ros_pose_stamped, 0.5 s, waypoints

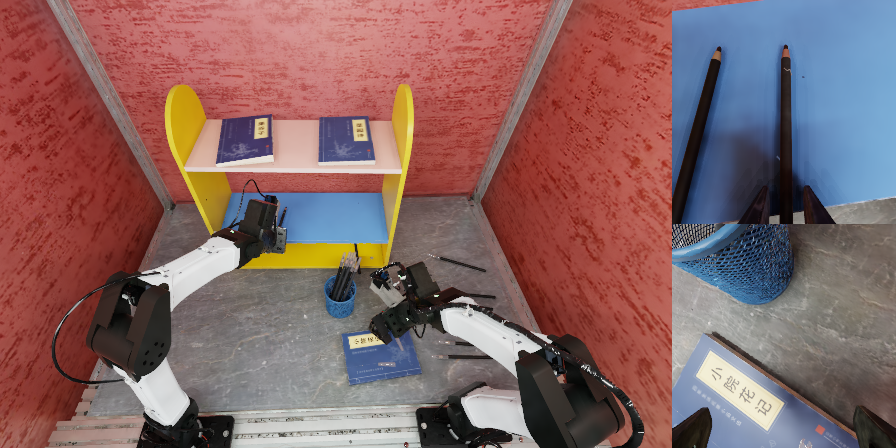R 233 -158 66, 26 42 -87, 61 -77 -19, 93. L 451 134 157, 70 -11 -71, -16 -99 -1, 23. Camera -125 -22 855, 66 -2 -75, -3 -100 0
right_pose: {position: {x: 0.2333, y: -0.1581, z: 0.0655}, orientation: {x: -0.919, y: -0.298, z: -0.198, w: 0.166}}
right_gripper: {position: 0.0926}
left_pose: {position: {x: 0.4507, y: 0.1338, z: 0.1565}, orientation: {x: 0.921, y: -0.077, z: 0.380, w: 0.029}}
left_gripper: {position: 0.0230}

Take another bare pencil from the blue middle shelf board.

right_pose: {position: {x: 0.2068, y: -0.1854, z: 0.0690}, orientation: {x: -0.976, y: -0.198, z: -0.074, w: 0.057}}
right_gripper: {position: 0.0932}
left_pose: {position: {x: 0.4468, y: 0.1358, z: 0.1507}, orientation: {x: 0.926, y: -0.078, z: 0.368, w: 0.026}}
left_gripper: {position: 0.0224}
